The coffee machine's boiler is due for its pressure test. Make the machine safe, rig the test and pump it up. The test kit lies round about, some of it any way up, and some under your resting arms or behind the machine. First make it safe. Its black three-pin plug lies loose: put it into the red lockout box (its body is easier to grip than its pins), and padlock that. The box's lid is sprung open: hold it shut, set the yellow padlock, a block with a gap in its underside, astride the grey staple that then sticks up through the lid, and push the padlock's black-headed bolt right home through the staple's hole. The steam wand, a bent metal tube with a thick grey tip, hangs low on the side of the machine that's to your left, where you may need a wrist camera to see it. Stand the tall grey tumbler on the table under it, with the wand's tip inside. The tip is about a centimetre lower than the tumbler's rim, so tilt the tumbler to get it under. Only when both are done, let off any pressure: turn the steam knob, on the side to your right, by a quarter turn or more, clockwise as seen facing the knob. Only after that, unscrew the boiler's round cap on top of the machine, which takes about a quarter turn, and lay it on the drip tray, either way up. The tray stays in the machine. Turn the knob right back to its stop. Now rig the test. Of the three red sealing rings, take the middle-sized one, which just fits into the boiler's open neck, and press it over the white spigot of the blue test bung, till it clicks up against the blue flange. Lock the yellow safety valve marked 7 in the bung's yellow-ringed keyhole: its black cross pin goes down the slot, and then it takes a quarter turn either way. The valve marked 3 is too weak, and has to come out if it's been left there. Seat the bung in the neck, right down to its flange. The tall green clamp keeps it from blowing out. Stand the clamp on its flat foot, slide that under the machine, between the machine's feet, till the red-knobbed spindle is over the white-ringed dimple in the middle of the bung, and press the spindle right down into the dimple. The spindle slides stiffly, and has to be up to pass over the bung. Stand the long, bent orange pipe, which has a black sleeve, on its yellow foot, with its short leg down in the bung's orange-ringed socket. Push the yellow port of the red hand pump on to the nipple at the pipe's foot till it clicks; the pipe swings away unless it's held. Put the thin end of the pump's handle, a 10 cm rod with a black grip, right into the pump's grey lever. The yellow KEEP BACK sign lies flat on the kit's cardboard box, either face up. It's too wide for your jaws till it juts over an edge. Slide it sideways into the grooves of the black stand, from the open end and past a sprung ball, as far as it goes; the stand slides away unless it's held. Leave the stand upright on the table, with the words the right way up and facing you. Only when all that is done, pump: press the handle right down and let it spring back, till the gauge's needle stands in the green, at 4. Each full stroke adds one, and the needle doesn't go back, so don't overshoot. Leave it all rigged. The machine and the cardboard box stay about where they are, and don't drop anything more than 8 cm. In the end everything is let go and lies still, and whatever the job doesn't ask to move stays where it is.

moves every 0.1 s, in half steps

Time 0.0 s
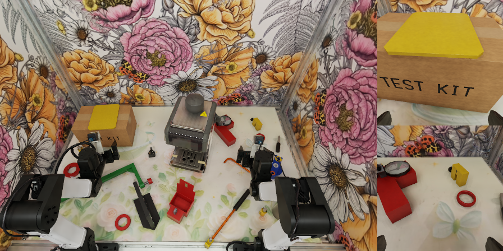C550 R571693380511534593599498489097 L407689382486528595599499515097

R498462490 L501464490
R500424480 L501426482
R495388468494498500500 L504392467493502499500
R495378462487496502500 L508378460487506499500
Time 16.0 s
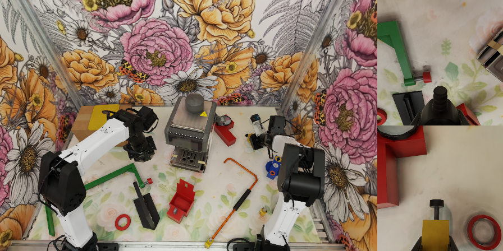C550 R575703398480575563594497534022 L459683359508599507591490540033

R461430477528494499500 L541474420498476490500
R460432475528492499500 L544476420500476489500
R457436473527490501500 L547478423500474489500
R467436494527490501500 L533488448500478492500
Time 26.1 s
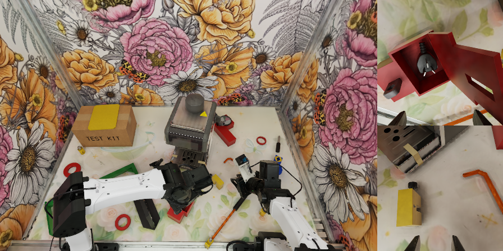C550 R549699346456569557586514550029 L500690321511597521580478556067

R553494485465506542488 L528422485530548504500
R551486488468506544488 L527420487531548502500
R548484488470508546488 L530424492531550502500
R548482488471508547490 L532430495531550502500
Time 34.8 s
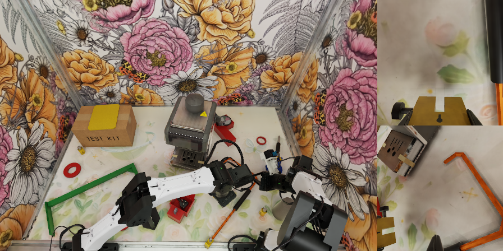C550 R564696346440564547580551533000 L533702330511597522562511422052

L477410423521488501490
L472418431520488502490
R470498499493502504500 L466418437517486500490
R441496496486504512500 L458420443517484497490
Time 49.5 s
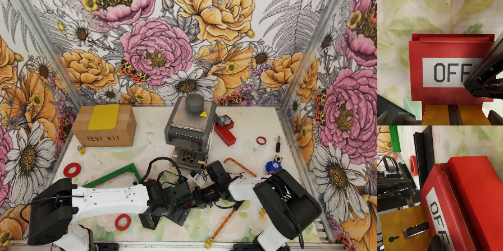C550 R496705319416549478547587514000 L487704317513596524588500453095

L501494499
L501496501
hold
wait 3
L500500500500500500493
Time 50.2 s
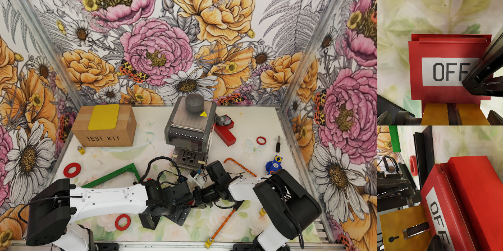C550 R496705319416549478547587514000 L487703317514596524588499453094

L501500501500500500493
L503500500500500500486
L504500498500500500486
L506500497500500500486
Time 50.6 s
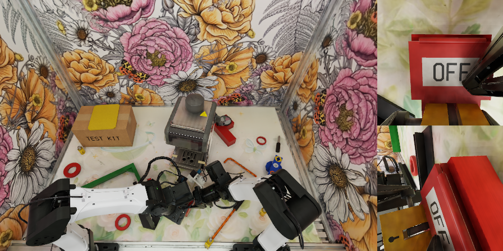C550 R496705319416549478547587514000 L487703317514596524588499453076

L508500497500500500490
L510500496500500500490
L508500497501500501493
L508500497501500501492
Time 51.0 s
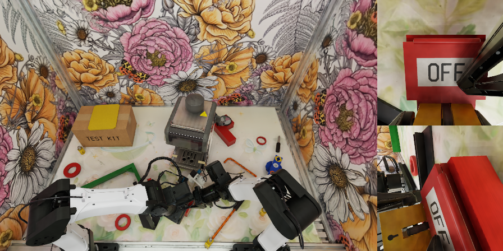C550 R496705319416549478547587514000 L488703316515596523588498452064

L508500497503500503495
L507500498502498504489
L504500501502498504491
L504500501503498503493
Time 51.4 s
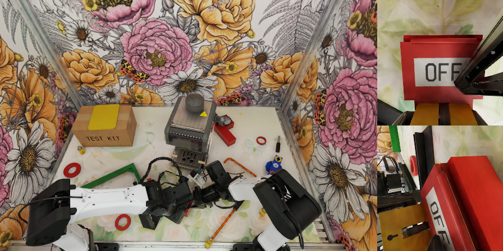C550 R496705319416549478547587514000 L488703316516596523588497452060

L506500503503498503493
L504502501
L503500503
hold
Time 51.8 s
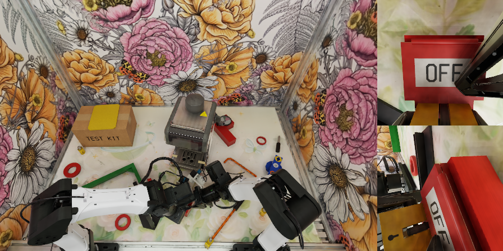C550 R496705319416549478547587514000 L488703316514596524588499452060

hold
hold
L501500501500500500520
L501500501500500500520
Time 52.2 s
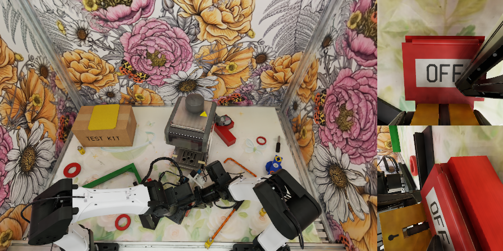C550 R496705319416549478547587514000 L488703317514596525588500453072

L503500500500500500514
hold
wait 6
R516486507501502499500 L497474494
R530470512 L494448492
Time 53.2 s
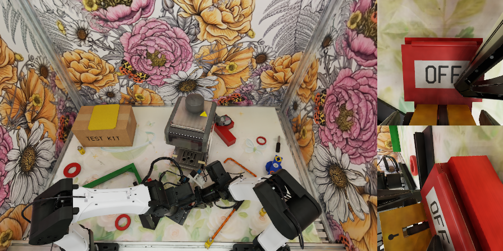C550 R496705319416549478548587513000 L489702317514596525588500453079

R544456517503504497500 L494422489
R546442522 L488408486
R546440541513508501540 L484430488
R544436559520510505540 L481460490
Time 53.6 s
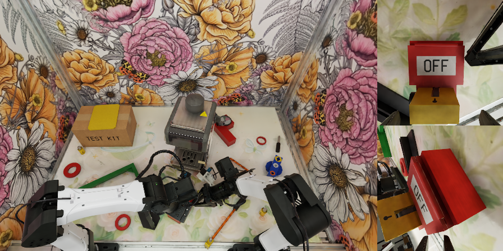C550 R507704322420557482556582507028 L490691316516595525588498453079

R543432574527514509540 L479488493
R522436560527508512540 L484494496
R523434563530508512534 L490494499
R527432573531510511515 L493492499
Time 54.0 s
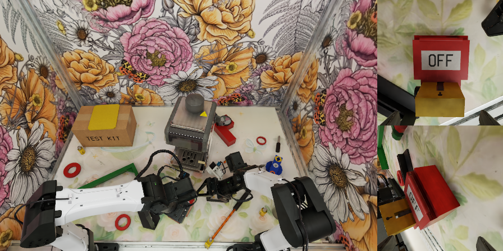C550 R514703329421560491560580505080 L489691315513596524588500453079

R537428591536514509500 L494492500
R524430579534510511500 L496492499
R526432572534508511500 L497496500
R533432573534510508500
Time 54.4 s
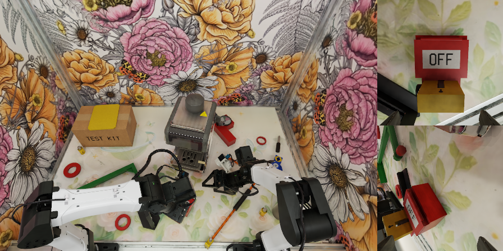C550 R522701338422563502563577505081 L488689315514596525588499453079

R546426588538514506500
R528430574537510508500 L499504499
R531428569537506505500
R540428566537506502500
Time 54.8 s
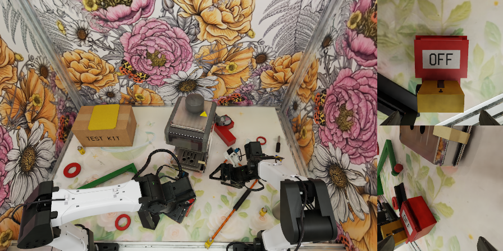C550 R529698345425565512566575506081 L488689315515596525588499453079

R555418578540510499500 L497504500
R565416576542508496500 L497504500
R566416567541506495500
R568418559541504492500
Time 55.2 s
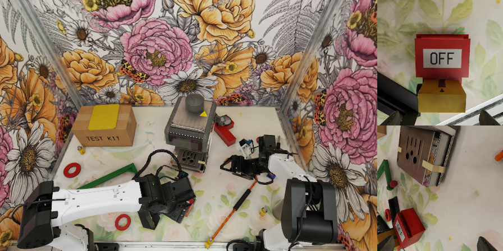C550 R541694354431568525572569508081 L488690315514596525588499453079

R569418552539502488500
R572416547538498486500
R574414544539498485500
R552424536534496491500
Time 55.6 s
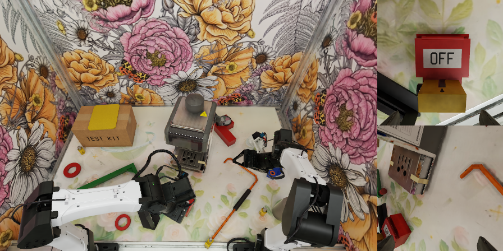C550 R554688358439572533578561511081 L488690315514596525588499453079

R550428532532494489500
R556426531532494487500
R574420538535498484500
R554428536532498489500
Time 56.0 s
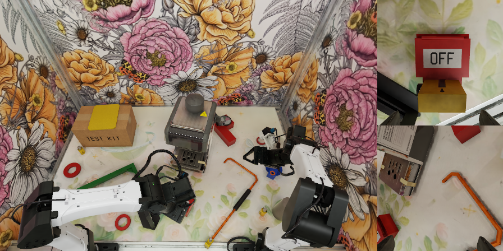C550 R565683360446575538584553514081 L488690315514596525588499453079

R554434527529496487500
R560436521528494482500
R558434523529496484500
R564440511526496478500
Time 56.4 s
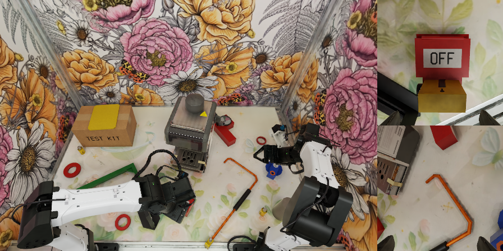C550 R575681360453578541588544516081 L488690315514596525588499453079

R561448497519492474500
R560462475512492470500
R557470461506490467500
R536472471508490474500
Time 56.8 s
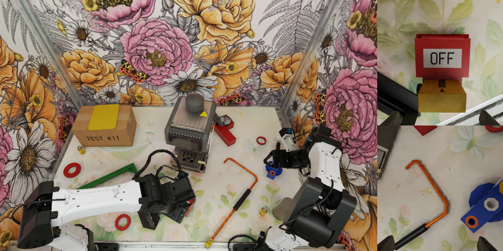C550 R584682354464586536593532517081 L488690315514596525588499453079

R522476463504490476500
R515482453501490476500
R514488447500492477500
R514494442495494476500
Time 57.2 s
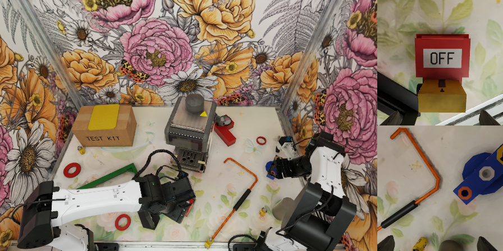C550 R587686344472593525595523519081 L488690315514596525588499453079

R517498442494494475500
R516498446495494476500
R517500444494494475500
R519502446495494473500
